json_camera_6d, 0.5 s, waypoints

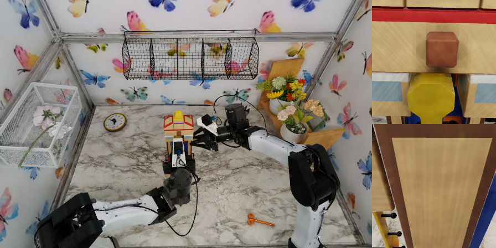R 24 61 832, -96 20 17, -5 -75 65, 31. L -26 74 755, -6 -76 65, 100 -6 2, 11. Camera 867, 0 -65 -76
{"right": {"position": [0.024, 0.061, 0.832], "rotation": [-0.260, -0.623, -0.738, -0.046, -0.755, 0.654], "gripper": 0.031}, "left": {"position": [-0.026, 0.074, 0.755], "rotation": [-0.019, -0.646, -0.763, 0.998, -0.056, 0.023], "gripper": 0.011}}

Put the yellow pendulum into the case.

{"right": {"position": [0.024, 0.061, 0.832], "rotation": [-0.259, -0.624, -0.738, -0.046, -0.755, 0.654], "gripper": 0.016}, "left": {"position": [-0.023, 0.076, 0.761], "rotation": [-0.003, -0.651, -0.759, 0.998, -0.044, 0.034], "gripper": 0.000}}
